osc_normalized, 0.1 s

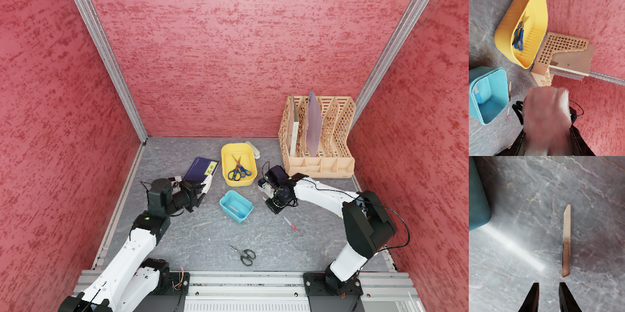R 282 -122 55, 15 11 -98, 65 -76 1, 19. L 279 159 216, 67 -67 -32, 35 -8 93, 37. Camera -125 58 885, 64 -1 -77, 0 -100 2

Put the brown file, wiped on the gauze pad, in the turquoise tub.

[0.002, -0.028, -0.011, 0.004, -0.002, -0.001, 0.60, 0.000, 0.000, 0.000, 0.000, 0.000, 0.000, 1.00]
